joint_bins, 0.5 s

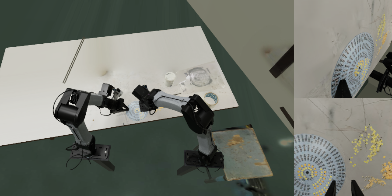R joints 54 116 80 -41 12 36, 280 13 42, 30 7 -95, 27 -96 2, 24. L joints -12 100 37 -8 43 -25, 269 139 14, 11 -71 -70, 6 -70 72, 0. Camera -182 4 1000, 48 1 -88, 6 -100 2

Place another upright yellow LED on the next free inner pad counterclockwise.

113 129 123 139 105 58 68 128 128 128 128 128 128 0
